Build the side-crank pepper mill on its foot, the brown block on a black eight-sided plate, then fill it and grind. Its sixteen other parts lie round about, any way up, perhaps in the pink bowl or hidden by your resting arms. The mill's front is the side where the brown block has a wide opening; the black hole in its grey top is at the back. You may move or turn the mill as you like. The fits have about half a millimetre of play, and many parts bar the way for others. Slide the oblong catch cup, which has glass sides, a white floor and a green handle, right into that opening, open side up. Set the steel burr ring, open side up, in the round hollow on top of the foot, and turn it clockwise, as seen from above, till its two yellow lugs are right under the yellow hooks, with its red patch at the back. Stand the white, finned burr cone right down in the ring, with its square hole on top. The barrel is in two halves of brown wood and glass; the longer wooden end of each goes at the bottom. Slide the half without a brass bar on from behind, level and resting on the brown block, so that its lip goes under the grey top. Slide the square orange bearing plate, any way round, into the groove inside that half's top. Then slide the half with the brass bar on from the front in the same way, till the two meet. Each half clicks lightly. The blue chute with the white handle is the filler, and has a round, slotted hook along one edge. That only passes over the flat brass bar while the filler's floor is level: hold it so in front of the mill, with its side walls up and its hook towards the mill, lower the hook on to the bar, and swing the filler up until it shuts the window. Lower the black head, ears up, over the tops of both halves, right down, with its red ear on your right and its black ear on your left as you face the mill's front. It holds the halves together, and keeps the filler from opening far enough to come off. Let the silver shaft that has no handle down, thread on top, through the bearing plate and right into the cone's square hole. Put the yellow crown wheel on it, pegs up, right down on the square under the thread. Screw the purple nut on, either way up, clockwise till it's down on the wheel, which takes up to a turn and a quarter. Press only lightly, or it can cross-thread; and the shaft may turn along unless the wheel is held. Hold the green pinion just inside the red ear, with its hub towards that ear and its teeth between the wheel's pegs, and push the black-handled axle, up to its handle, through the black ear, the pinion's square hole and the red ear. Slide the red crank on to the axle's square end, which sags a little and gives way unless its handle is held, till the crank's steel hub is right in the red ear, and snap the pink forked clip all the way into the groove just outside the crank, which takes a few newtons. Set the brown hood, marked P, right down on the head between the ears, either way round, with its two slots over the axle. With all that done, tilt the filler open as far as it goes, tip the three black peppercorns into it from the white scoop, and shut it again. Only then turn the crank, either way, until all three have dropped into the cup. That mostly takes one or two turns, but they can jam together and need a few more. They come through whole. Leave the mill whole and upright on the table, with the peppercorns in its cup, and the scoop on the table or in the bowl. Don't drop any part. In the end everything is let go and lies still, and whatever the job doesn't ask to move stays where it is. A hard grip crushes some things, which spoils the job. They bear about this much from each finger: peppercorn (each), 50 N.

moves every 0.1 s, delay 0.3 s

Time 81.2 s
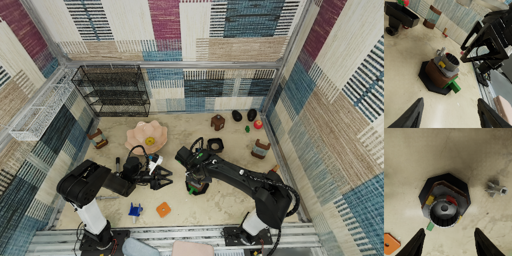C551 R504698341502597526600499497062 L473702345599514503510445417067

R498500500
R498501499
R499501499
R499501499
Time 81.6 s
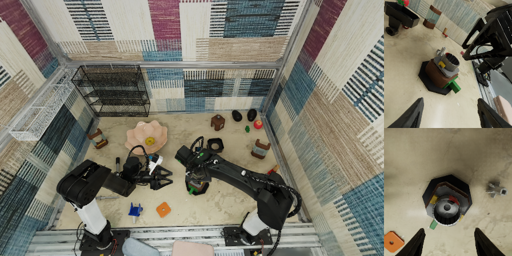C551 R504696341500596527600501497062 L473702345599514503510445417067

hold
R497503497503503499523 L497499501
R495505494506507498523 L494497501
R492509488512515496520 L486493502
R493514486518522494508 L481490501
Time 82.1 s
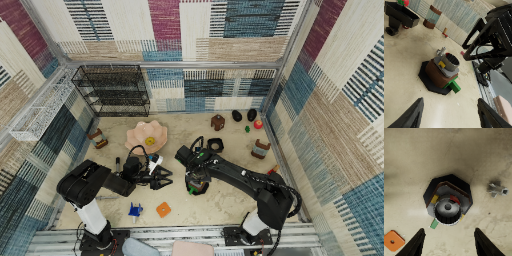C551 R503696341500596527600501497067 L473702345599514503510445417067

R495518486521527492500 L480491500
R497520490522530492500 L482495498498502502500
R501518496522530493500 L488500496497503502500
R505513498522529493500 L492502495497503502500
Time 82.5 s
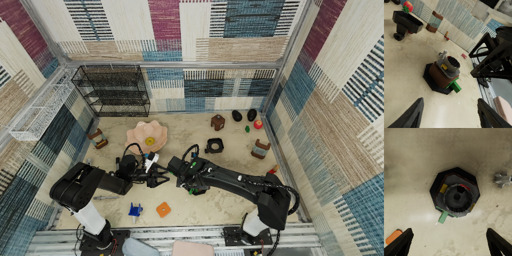C551 R498697334504593536599500490092 L469698348599513506512446416067

R509508508522526495500 L497504494497503501500
R512507517521524495500 L499504495497503500500
R518510524518519495500 L500502496
R519513527514515494500 L500502497
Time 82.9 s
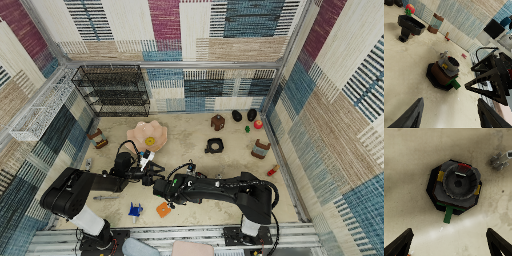C551 R494703330519586548594497467092 L465696348599514506513447416067

R518512524511509495500 L500502498
R517512520508506495500 L500502498
R514509513506503495500 L500502499
R510507509504501495500 L500502499
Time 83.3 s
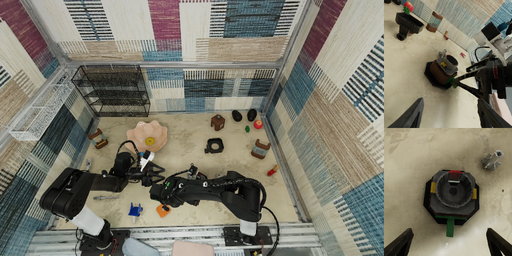C551 R496706334529579554587501451092 L465696347599514504511446417067

R510506507504501495500 L500502500
R511506506503501494500 L500502500
R512506506503501493500 L500502500
R512505505503501493500 L500502500
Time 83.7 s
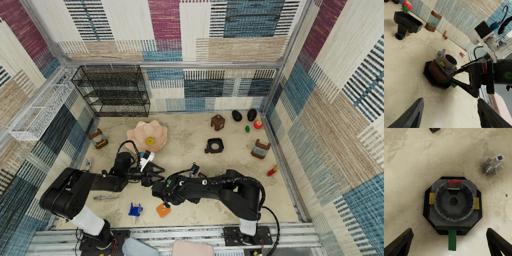C551 R497708337530577556586504449092 L465696347599514503510445417067

R511505504502501494500
R507502503502500496500
R504500502
hold
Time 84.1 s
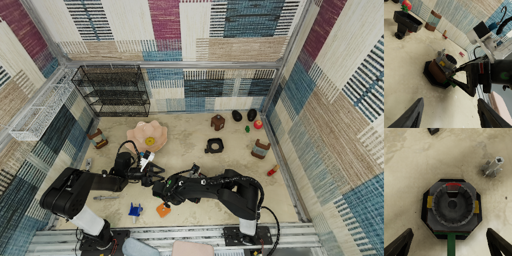C551 R498709338533576557586502449092 L465697347599514503510445417067

hold
hold
hold
R500501500
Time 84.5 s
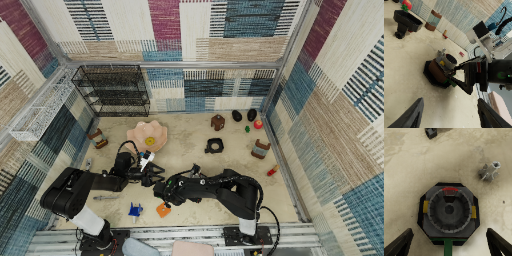C551 R500709339534574558586500449092 L465697347599514503510445417067

R501502501
R502505503
R502507506
R501508507
R500509508
R499508507
R499507507
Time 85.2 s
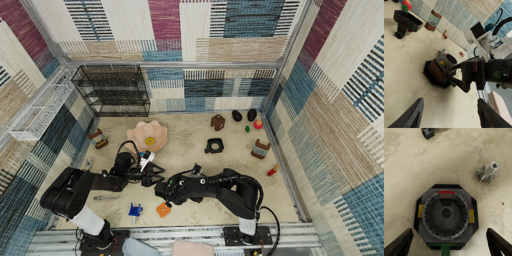C551 R502711340536574557585500447092 L465697347599514503510445417067

R498506507
R498506507
R498507506
R498507506
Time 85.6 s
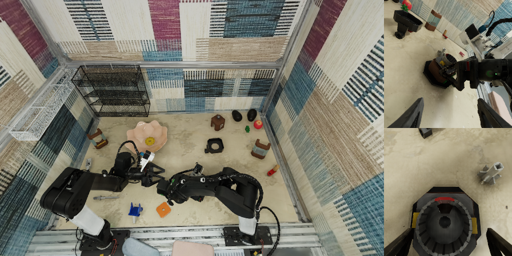C551 R503713341536574557585500447092 L465697347599514503510445417067

R499507506
R498506506
R498505505
R497503504
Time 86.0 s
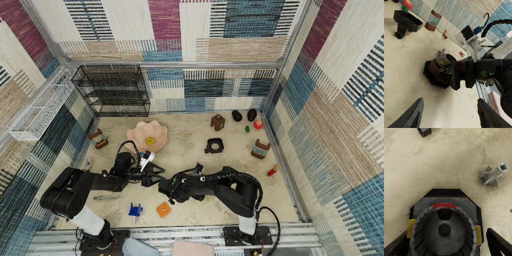C551 R504715343536574557585500447092 L465697347599514503510445417067

R496502503
R496501503
R497500502
R497500502
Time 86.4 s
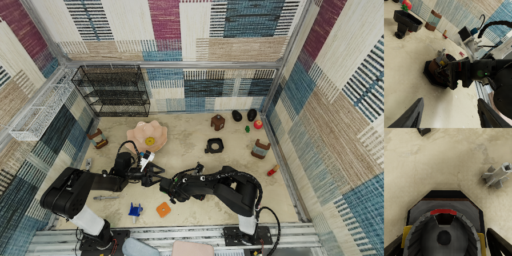C551 R504716344536574557585500447092 L465697347599514503510445417067

R497500502
R498500501
R498500501
hold
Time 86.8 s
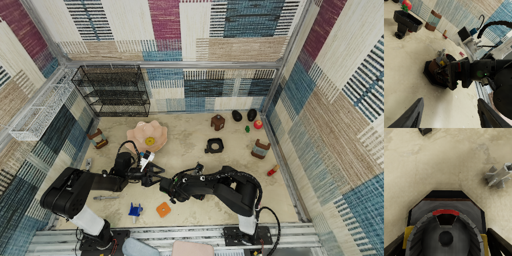C551 R504716344535574557585500448092 L465697347599514503510445417067

hold
hold
hold
R500500500500501500478
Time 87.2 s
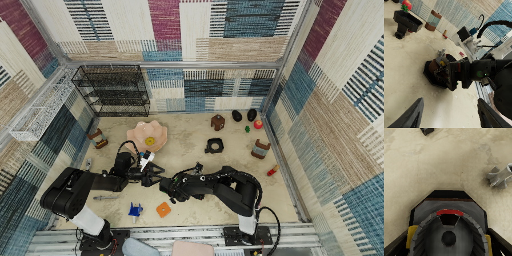C551 R503716344534574558586500449092 L465697347599514503510445417067

R500500500500501500478
R500499500500501500488
R501499500500501500495
R501499500500501500495
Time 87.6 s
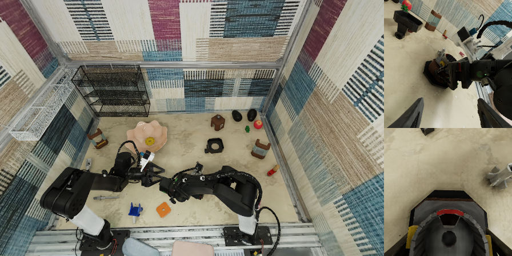C551 R503717344534574558586500449079 L465697347599514503510445417067

R500499500500501500495
R500499500500501500504
R501499500
R501499500
hold
R500498500500499500500
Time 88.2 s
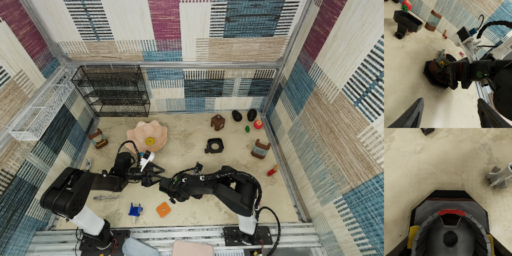C551 R503717344535574558586500448076 L465697347599514503510445417067

R500496500
R501495500500494500500
R501495500500490500500
R501495501500485500500
R500495502500482500500
R498494503500480500500
R496494503501479500500
R494496503501481500500
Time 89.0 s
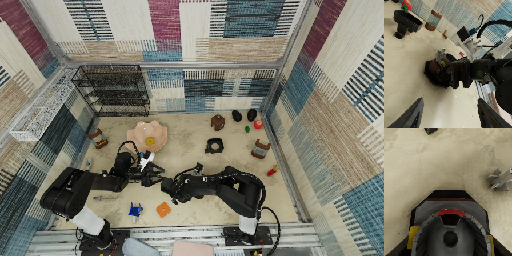C551 R504717344531574560589500454076 L465697347599514503510445417067

R493498502501483500500
R492499502501487500500
R493500501500490500500
R494500500500493500500
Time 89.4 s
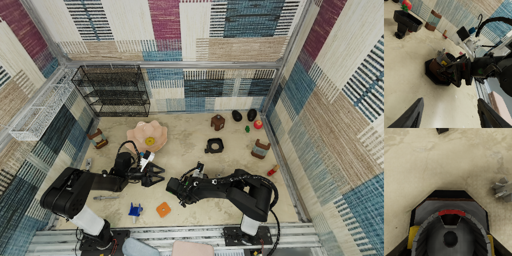C551 R505717345521574564595500468076 L465697347599514503510445417067

R494500500500494500500
R494500499500494501500
R494500499500494501500
R495501499500495501500
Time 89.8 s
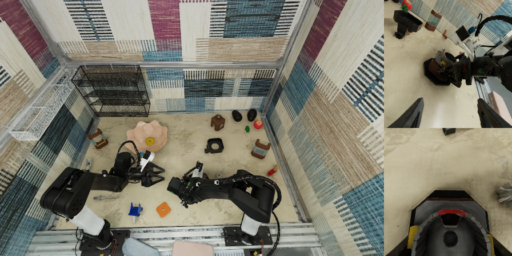C551 R505717345519574565596500472076 L465697347599514503510445417067

R495501499500496501500
R496500499499497501500
R496500499
R497501499
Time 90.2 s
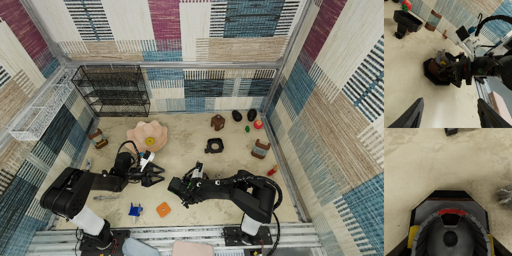C551 R504717346518573566597500474076 L465697347599514503510445417067

R497501499
R498501498
R498501498
R498501498
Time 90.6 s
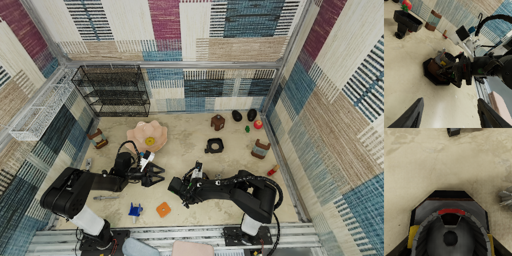C551 R504716346517573566597499476076 L465697347599514503510445417067

R498501498
R498501498
R498501498
R498500499
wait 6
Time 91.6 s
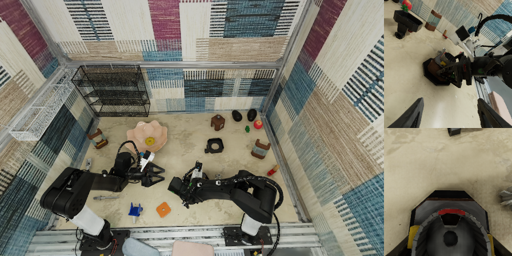C551 R504717346517574566597500476076 L465697347599514503510445417067

R499500500501500500517
R499500500501500500517
R499496499502500500512
R501493499503501499500
